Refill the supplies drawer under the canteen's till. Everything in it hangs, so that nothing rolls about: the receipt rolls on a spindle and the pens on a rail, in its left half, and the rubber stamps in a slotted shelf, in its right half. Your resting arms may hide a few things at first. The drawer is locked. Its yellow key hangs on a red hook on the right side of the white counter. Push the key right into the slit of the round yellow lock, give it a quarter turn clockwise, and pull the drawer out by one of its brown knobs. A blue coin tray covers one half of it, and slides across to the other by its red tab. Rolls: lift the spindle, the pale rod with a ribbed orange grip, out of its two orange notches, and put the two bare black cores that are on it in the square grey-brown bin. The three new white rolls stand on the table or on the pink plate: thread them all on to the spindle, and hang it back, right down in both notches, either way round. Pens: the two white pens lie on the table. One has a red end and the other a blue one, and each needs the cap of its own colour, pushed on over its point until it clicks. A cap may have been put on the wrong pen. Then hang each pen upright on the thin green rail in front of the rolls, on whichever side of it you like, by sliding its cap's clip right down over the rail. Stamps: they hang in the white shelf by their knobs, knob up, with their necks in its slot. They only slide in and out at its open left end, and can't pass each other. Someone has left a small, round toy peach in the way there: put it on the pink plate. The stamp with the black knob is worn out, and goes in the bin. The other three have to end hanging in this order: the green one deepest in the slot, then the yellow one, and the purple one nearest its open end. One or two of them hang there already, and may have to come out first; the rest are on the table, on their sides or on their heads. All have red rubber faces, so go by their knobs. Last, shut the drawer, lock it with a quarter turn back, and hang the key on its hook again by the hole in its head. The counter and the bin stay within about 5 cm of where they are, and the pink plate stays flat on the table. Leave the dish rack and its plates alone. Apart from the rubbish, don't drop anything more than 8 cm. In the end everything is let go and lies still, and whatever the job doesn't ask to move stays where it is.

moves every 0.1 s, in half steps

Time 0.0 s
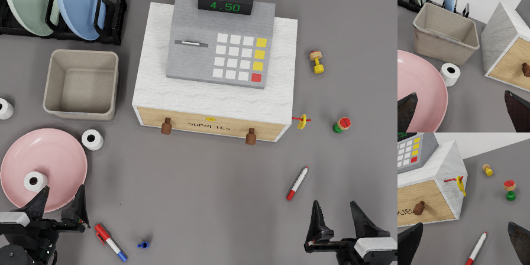C574 R571690270487530595594534502086 L437698277519535592592461496086

R490524505490512495495
R478548509480524491495
R483562511473536487479
R493558512475544487481
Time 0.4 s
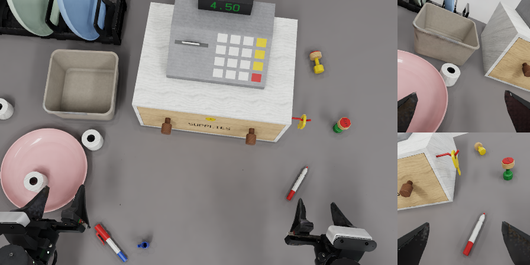C574 R565701271500545589596525488069 L437698277519535592592461496086

R491552513479544487472
R487546515481542489481
R492524508492528496490
R494524506492524496490
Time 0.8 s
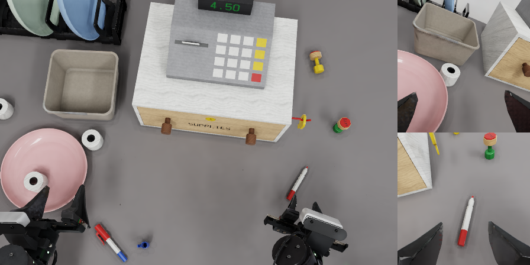C574 R562709273520555581593515466044 L437698277519535592592461496086

R492532506488524493490
R490536505486524491495
R500520500492518492500
R502514500494514494500
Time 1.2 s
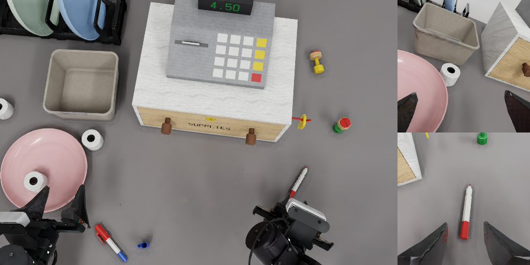C574 R559715274531561573589509455037 L437698277519535592592461496086

R502514502494514492500
R500516500494512492500
R502514500494510492500
R502512500494510492500
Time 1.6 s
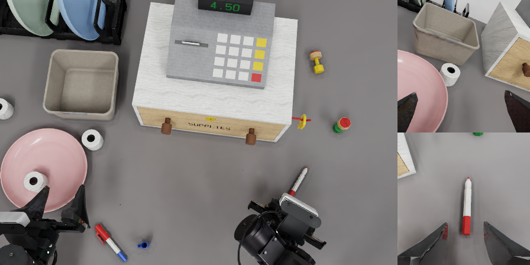C574 R558718274536564568586505450037 L437698277519535592592461496086

R502512500496510492500
R504512498495510490500
R504510498495508490500
R506502500498506492500
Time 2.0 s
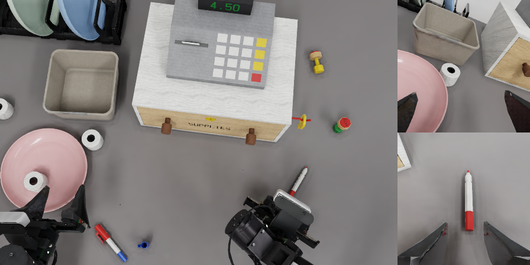C574 R557721275540566564584502446037 L437698277519535592592461496086

R510498497500502494500
R510498497500502494500
R510498497500502494500
R510498497500502494500
R510498499500500494500
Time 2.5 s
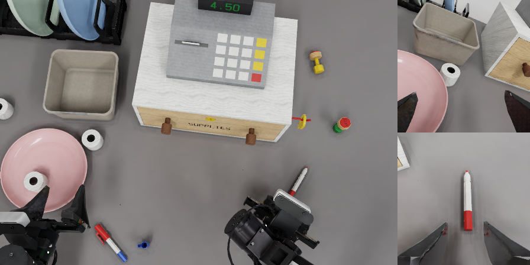C574 R557721274541566563583501445037 L437698277519535592592461496086

R508498500
R504498500
hold
hold
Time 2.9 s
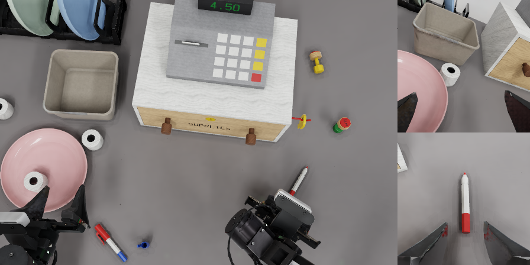C574 R558720274542565564583500445037 L437698277519535592592461496086

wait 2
R509512510
R515522519
R515524523
R507520522
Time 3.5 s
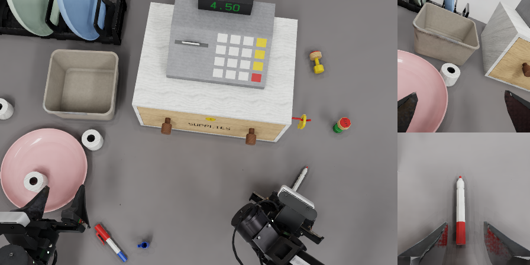C574 R561723277544564563583499444037 L437698277519535592592461496086

R503516518
R501514514
R501514512
R501514512
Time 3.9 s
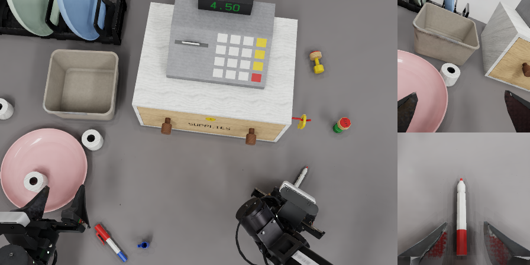C574 R563726280543564563583499444037 L437698277519535592592461496086

R501514512
R501512512
R498510508500500504464
R496506504500500502464
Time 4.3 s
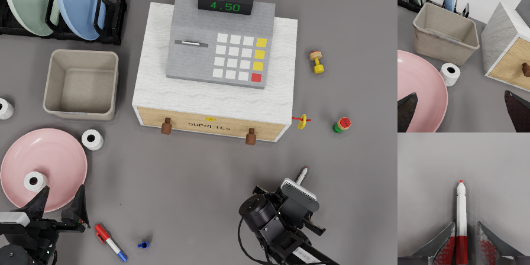C574 R564727281543564563583499444016 L437698277519535592592461496086

R494504502500498502478
R496500502500498504492
R496500502500500504492
R496502502500500504492
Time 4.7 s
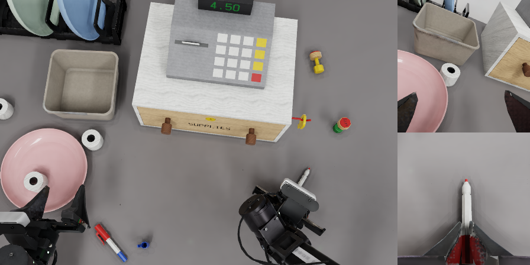C574 R563727281543564563583499445009 L437698277519535592592461496086

R496500502
R496500502
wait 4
R516470491500498500492
R535438484500494500492
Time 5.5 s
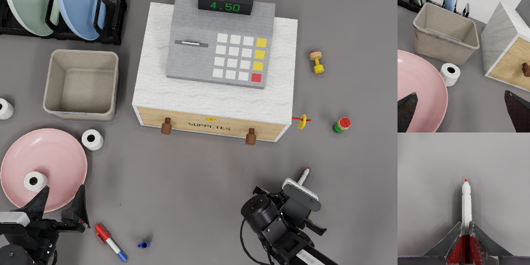C574 R564724281540565565584502446009 L437698277519535592592461496086

R559450475500492496492
R570482466498490494492
R564498469496490494492
R547494482500492496492
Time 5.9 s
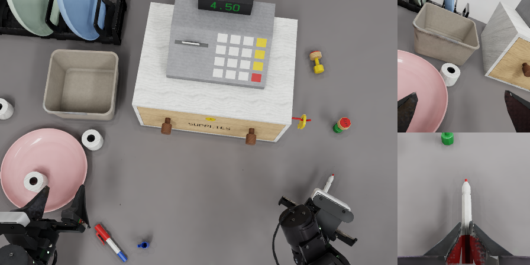C574 R576719275538565566586501449009 L437698277519535592592461496086

R528508491500492496492
R516522495500494498492
R510524499
R506518502
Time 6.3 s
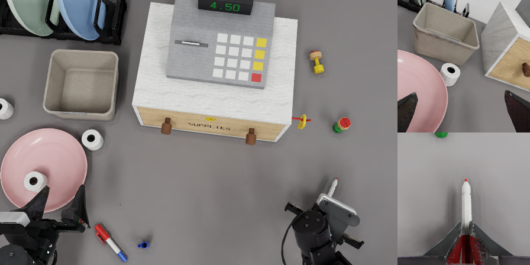C574 R579723274536565566588500452009 L437698277519535592592461496086

R506514502
R506512500
R508510500
R508510500
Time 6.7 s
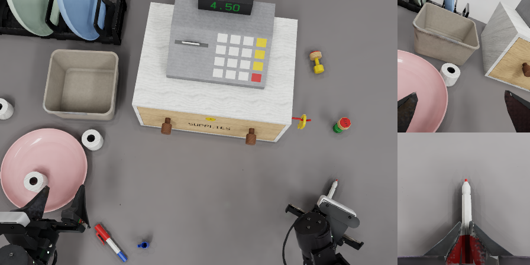C574 R580726273536565567588501452009 L437698277519535592592461496086

R506512500502498498492
R504506502
R502500502502498498520
R502498502502500498520
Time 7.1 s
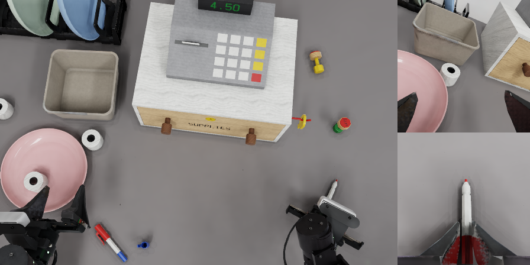C574 R581727273536565567588500453020 L437698277519535592592461496086

R502500500502500498515
hold
hold
hold
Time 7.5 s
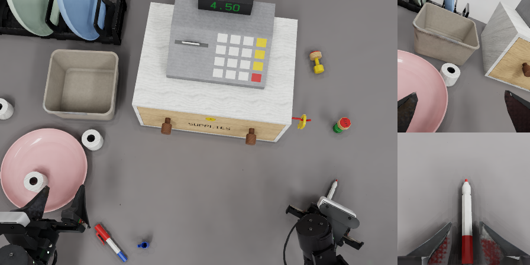C574 R581727273536564568588501453028 L437698277519535592592461496086

hold
hold
hold
hold
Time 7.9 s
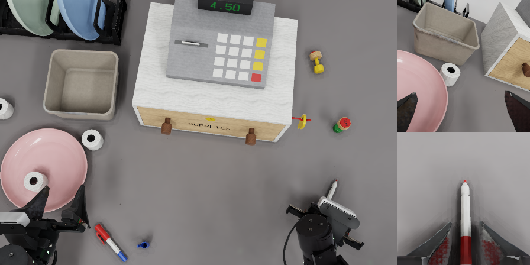C574 R581727273536564568588500453028 L437698277519535592592461496086

hold
R485464479498498500500
R470428456496494498500
R477438473488482493500
R492470496477472487500
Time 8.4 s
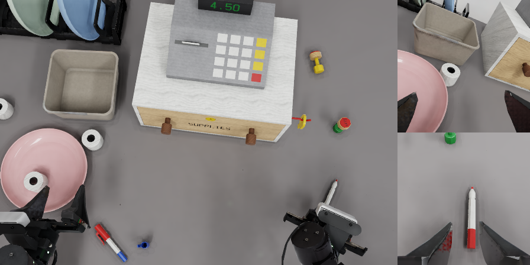C574 R577717270533565569591497459028 L437698277519535592592461496086

R491484520475464487500
R482480533477458489500
R480480535479456489500
R480480535479456489500
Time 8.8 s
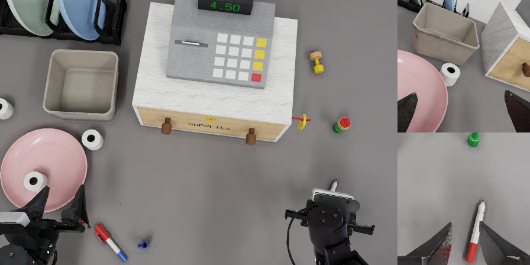C574 R575713276523572566597486482028 L437698277519535592592461496086

R482480533479456489507
R482480533479456489507
R480480533479456489507
R480480533479456489500
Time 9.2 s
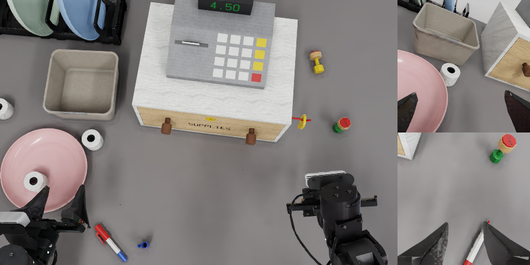C574 R573709283513578561597477509036 L437698277519535592592461496086

R480480531479456489505
R482480531480456491500
R482482531480458491505
R481482529480458491500
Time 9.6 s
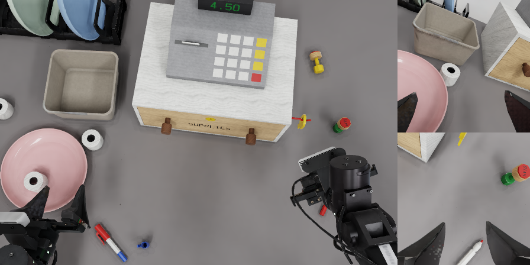C574 R572705290505585553590473535042 L437698277519535592592461496086

R479482529478458491505
R479482529478456491500
R479482529478456491505
R481484527478458491500
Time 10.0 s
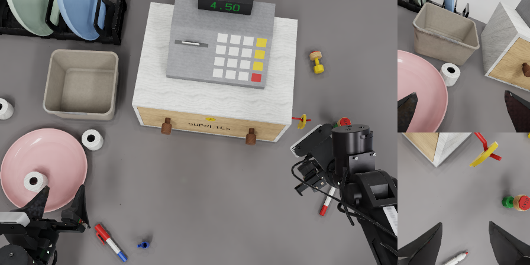C574 R569701297501591542575472559048 L437698277519535592592461496086

R481486525478458493500
R481486525478458493500
R481488525478458493500
R479488525478458493500
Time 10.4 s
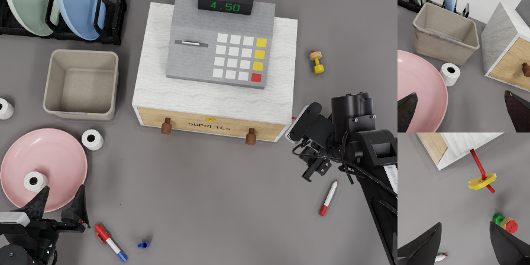C574 R568698304499595531556475579049 L437698277519535592592461496086

R479492525476458493500
R481492525476458493500
R484498509482472497500
R484500505484476499500
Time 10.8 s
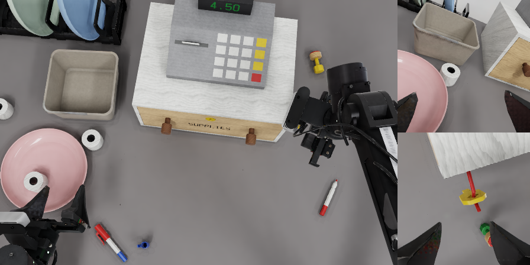C574 R567696310500598521538481591049 L437698277519535592592461496086

R483500511484476497500
R483502513484474497500
R486504501486482499500
R490506499488486501500
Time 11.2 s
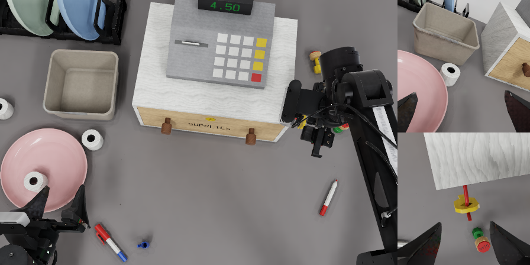C574 R565696313501599515525486596049 L437698277519535592592461496086

R490506503488486501500
R488508505488486499500
R488510503486484499500
R486510503486484499500
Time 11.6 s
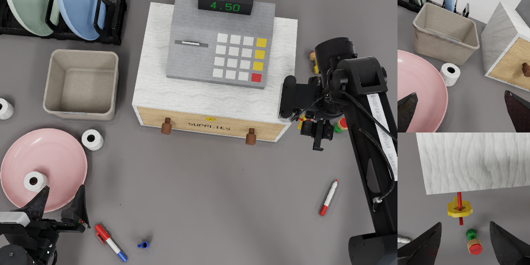C574 R565696316503599511517489598049 L437698277519535592592461496086

R488508499488488501500
R490506493492494502500
R491504488492498504500
R491504490494498504500
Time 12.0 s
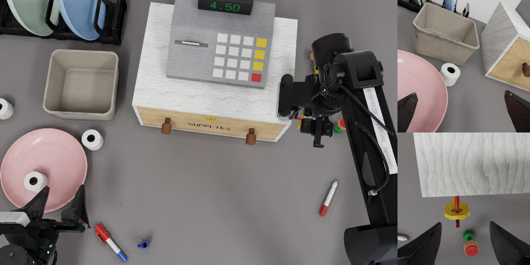C574 R564696317503600509513491599049 L437698277519535592592461496086

R491504490494498504500
R492506492494500504500
R492506494496500504500
R494502496
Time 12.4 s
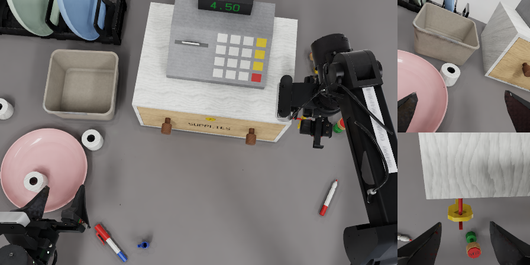C574 R564697316502600507513493599049 L437698277519535592592461496086

R496500498
hold
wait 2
R498514498496500500500
R498524496494500500500
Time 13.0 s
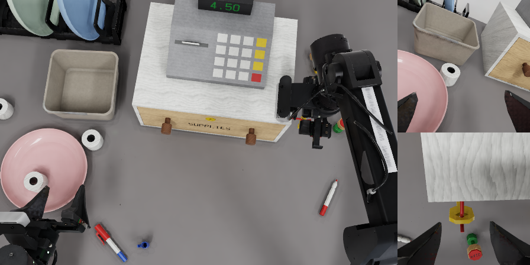C574 R563698315501600506513494599049 L437698277519535592592461496086

R498530496494500500500
R498526500494500502500
R498520504
R498518502498500500500
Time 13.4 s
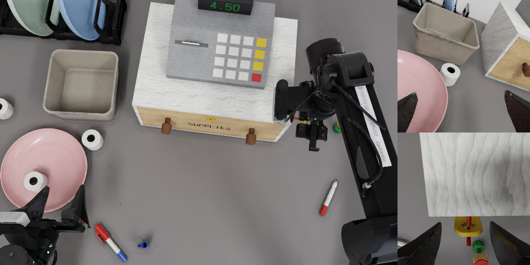C574 R563703314501600501513499599049 L437698277519535592592461496086

R500516502498500500500
R500518502
R500516502496500500500
R500510502498500500460
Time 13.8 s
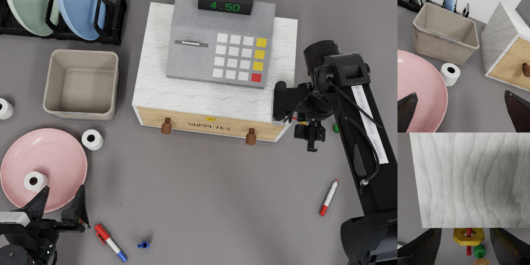C574 R562705314501600500513500599042 L437698277519535592592461496086

R500504502500500500460
R500502502500500500465
R502500502500500500473
R502500502500500500473
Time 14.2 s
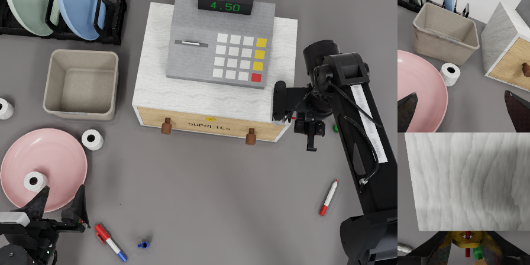C574 R563705315500600500513500599028 L437698277519535592592461496086

R502500500500500500473
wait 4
R502498498
R506494496
R510490495
R512488495
R514486495
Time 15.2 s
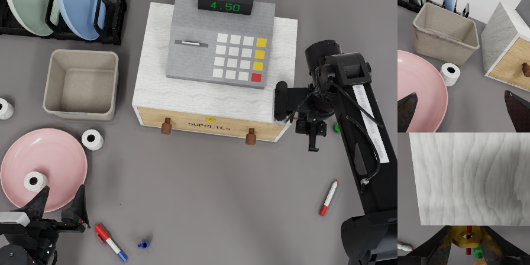C574 R563705314500600500512500599028 L437698277519535592592461496086

R518484495
R524486495
R530488492
R526492493
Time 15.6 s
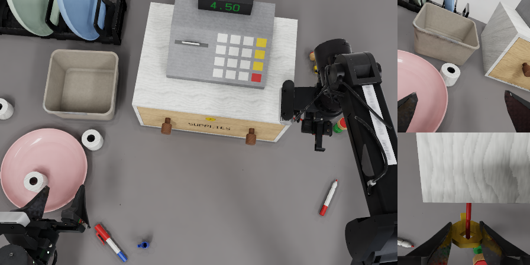C574 R566704314498600500512500599028 L437698277519535592592461496086

R528494493
R520494497
R518492497
R518492497
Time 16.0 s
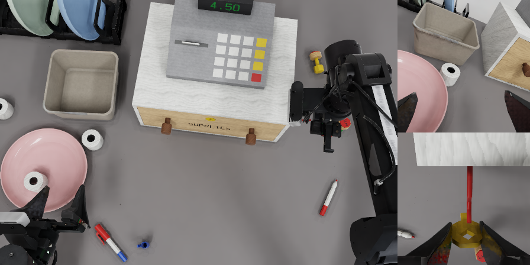C574 R570704313500600499513501599028 L437698277519535592592461496086

R518492497
R516492497
R512492499
R506492500
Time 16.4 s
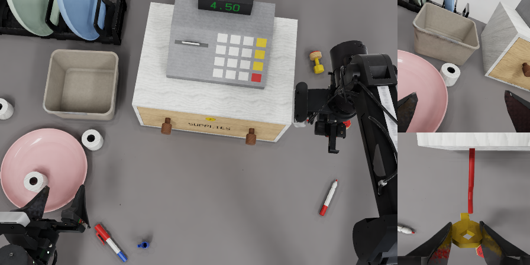C574 R572704313500600499512501599028 L437698277519535592592461496086

R502492500
R502492500
R502492500
R502492500
R502494500
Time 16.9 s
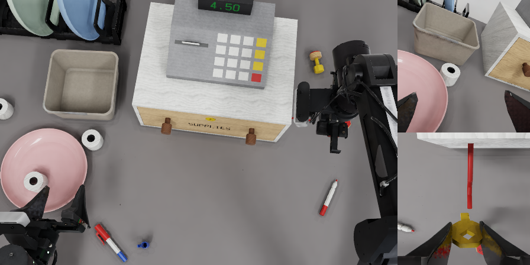C574 R573703313500600500513500599028 L437698277519535592592461496086

hold
hold
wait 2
R494466498516500497490
R488432497532500496490
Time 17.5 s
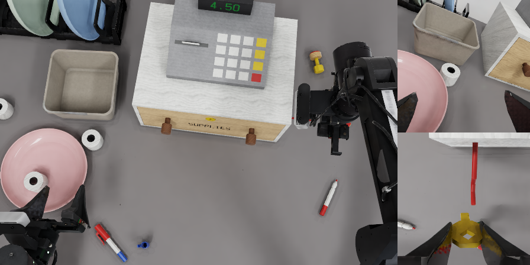C574 R572699312501600504512495599028 L437698277519535592592461496086

R480408501542500496490
R478412503544502496490
R472422497542502496490
R466424494542504496490
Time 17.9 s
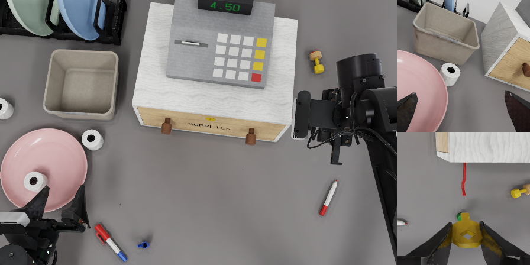C574 R567682310504595530509469595028 L437698277519535592592461496086

R453430490544504498490
R447438487544504498490
R439458483544504498490
R437474483544506500490
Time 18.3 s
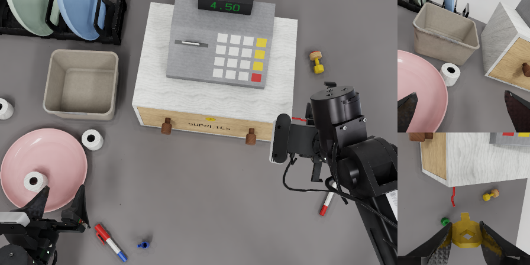C574 R556673304507584553507446584028 L437698277519535592592461496086

R454484492532506500490
R456492496532506502490
R445504491538506500490
R451504490532504502490
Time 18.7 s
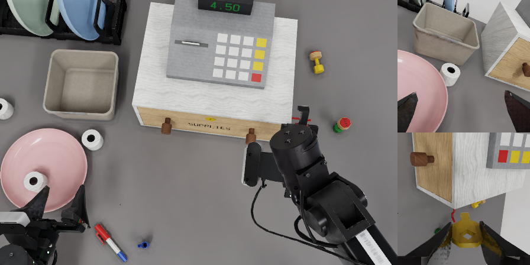C574 R546675300508574567504432573028 L437698277519535592592461496086

R454506494534506504490
R452512494540508502490
R454510494532506502490
R456510496534506504490
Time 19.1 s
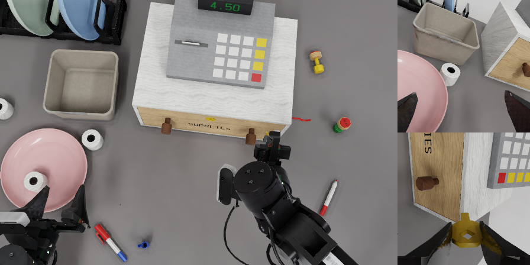C574 R537680297509560579502420560028 L437698277519535592592461496086

R452516494540506506490
R458518496534504504490
R456516500534506506490
R452522498538506504490
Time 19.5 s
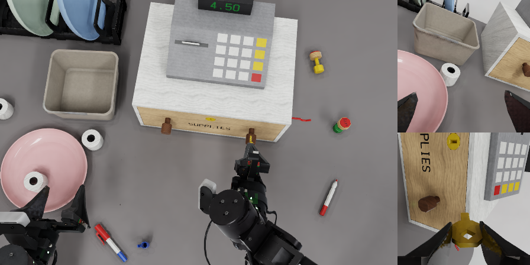C574 R529686295510544589501410544028 L437698277519535592592461496086

R458520496532504504490
R458518498534504504490
R452522500540506506490
R460524498532504504490
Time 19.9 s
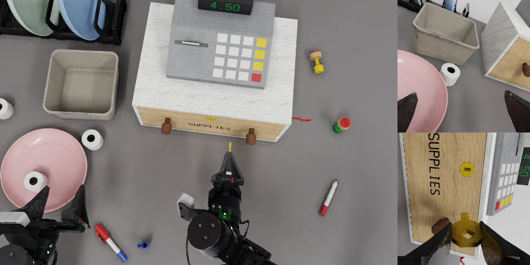C574 R520694293510527596498404527028 L437698277519535592592461496086

R460514506534504506490
R459512512536506506490
R462516510532504504490
R481500519524504507490
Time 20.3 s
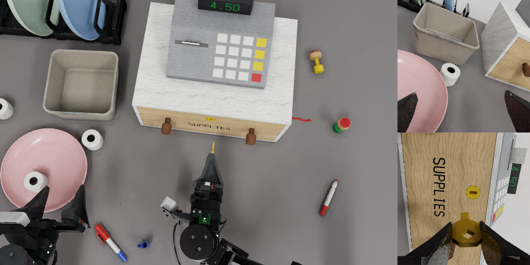C574 R512700295511509599497401510028 L437698277519535592592461496086

R493488528516504509490
R500492530510502507490
R497498526508500506490
R497502520506500504490
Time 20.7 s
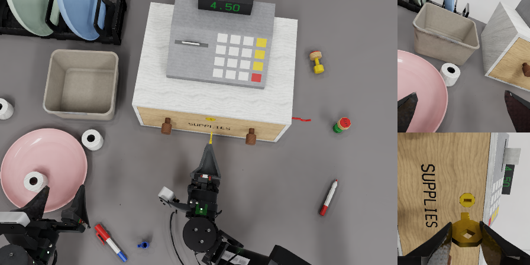C574 R511699300512504599498400504028 L437698277519535592592461496086

R497500516506500504490
R499500516506502504490
R499500516506500504490
R501500516506500506490
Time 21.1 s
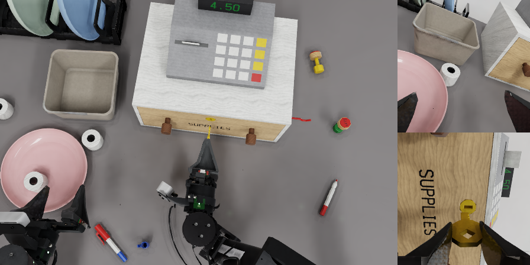C574 R510700303512502599498400502028 L437698277519535592592461496086

R501498510504500506490
R502498506
hold
hold
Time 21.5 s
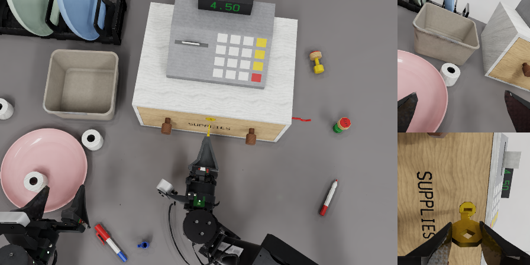C574 R510700304512501599498400501028 L437698277519535592592461496086

hold
hold
R502498506506500504490
R503496510510500503490
R503494510508500502490
